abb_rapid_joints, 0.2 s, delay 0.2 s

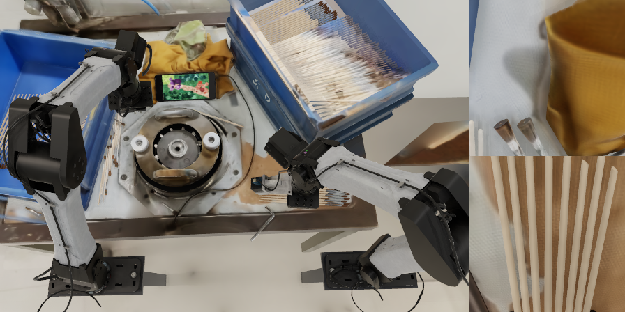R joints 41 91 47 -49 2 -45, 179 -163 13, -1 -6 -100, 100 -8 0, 46. L joints -12 122 89 -51 -7 -18, 417 245 20, 12 9 -99, 12 -99 -8, 17. Camera -28 0 877, 34 -1 -94, -2 -100 0
T_ROB_R: MoveAbsJ [40.9,90.6,46.9,-48.9,2.4,-44.6], vmax, fine, tool0;
T_ROB_R: g_MoveTo 45.8;
T_ROB_L: MoveAbsJ [-11.6,121.7,88.7,-51.3,-6.7,-17.9], vmax, fine, tool0;
T_ROB_L: g_MoveTo 17.4;

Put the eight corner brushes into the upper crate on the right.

T_ROB_R: MoveAbsJ [40.9,90.6,46.4,-48.8,2.3,-44.5], vmax, fine, tool0;
T_ROB_R: g_MoveTo 35.1;
T_ROB_L: MoveAbsJ [-11.8,122.1,88.7,-51.7,-7.9,-18.3], vmax, fine, tool0;
T_ROB_L: g_MoveTo 7.6;
